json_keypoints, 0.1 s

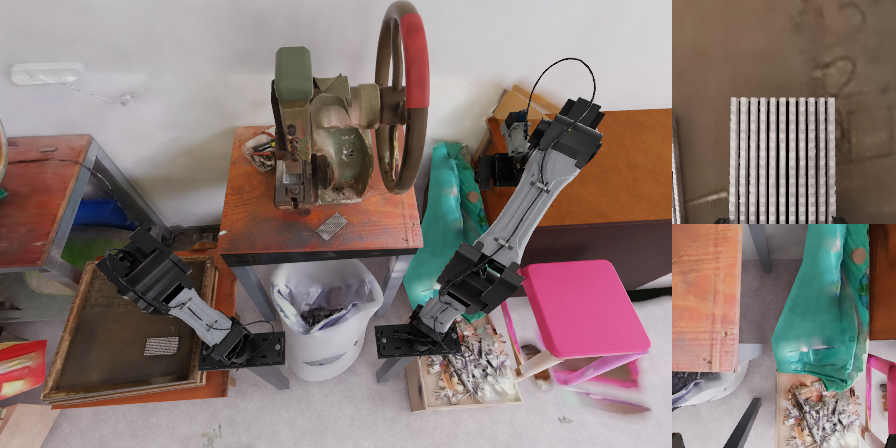R 268 -382 314, 47 0 -88, -1 -100 -1, 92. L 154 467 -60, 4 44 -90, 99 -12 -1, 45. Camera -175 2 919, 50 -3 -87, -6 -100 0
{"right": {"points": [211.1, -382.1, 419.4, 268.9, -326.0, 314.2, 267.2, -438.2, 313.3]}, "left": {"points": [149.6, 414.3, 47.8, 186.8, 463.4, -60.3, 121.8, 471.1, -59.4]}}

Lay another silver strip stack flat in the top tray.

{"right": {"points": [211.0, -382.1, 419.6, 268.8, -325.9, 314.4, 267.2, -438.1, 313.5]}, "left": {"points": [145.4, 424.1, 12.9, 172.0, 482.6, -92.1, 117.0, 482.8, -91.5]}}
